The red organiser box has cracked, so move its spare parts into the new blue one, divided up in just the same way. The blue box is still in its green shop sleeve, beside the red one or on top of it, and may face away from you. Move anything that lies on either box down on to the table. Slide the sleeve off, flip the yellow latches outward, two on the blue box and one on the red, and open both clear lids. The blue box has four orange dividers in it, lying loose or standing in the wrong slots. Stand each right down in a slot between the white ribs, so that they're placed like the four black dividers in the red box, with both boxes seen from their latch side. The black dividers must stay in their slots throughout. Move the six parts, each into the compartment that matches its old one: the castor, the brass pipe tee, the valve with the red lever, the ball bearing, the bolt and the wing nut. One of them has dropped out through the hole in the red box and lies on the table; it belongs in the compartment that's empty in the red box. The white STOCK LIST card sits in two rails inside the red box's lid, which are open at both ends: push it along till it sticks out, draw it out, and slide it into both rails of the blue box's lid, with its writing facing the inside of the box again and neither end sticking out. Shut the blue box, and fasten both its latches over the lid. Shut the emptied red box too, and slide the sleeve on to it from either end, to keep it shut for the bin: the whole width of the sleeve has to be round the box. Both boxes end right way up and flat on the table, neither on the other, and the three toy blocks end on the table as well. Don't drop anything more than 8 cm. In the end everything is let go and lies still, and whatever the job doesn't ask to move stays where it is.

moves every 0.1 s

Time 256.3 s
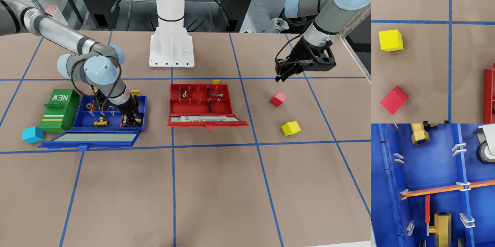C565 R455667329510599499512500599044 L607627360500600500400500496024

R498481499500500500479
R498486499500500500479
R497490499
R497494499500500500492
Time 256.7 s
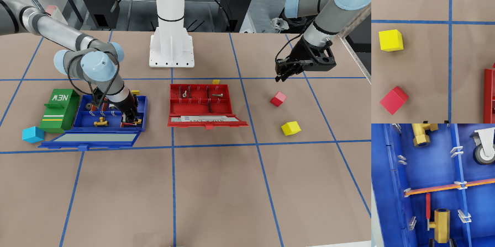C565 R455663329510599499512500599023 L607627360500600500400500496024

R497496499
R497498499
R498499499
R498499499
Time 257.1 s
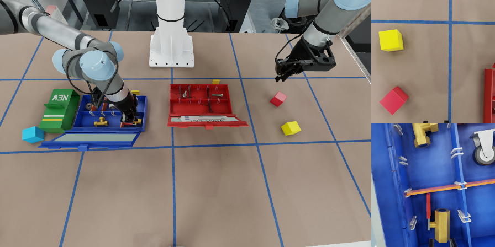C565 R455663329510599499512500599023 L607627360500600500400500496024

hold
hold
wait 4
R513500504
R546499515500499502500
